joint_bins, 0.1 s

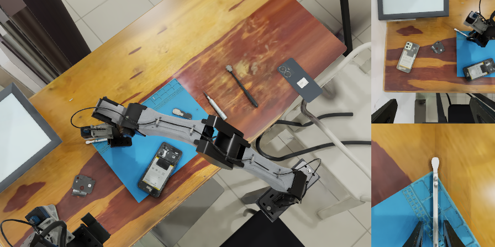R joints 29 145 121 -43 -13 -26, 486 88 20, 23 39 -89, 85 -52 -1, 27. L joints 13 77 99 -84 5 11, 276 277 326, 48 2 -87, 2 -100 -1, 92. Camera 152 61 1090, 20 -17 -97, -65 -76 0

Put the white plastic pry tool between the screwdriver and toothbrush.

128 128 128 128 129 129 76 128 128 128 128 128 128 255
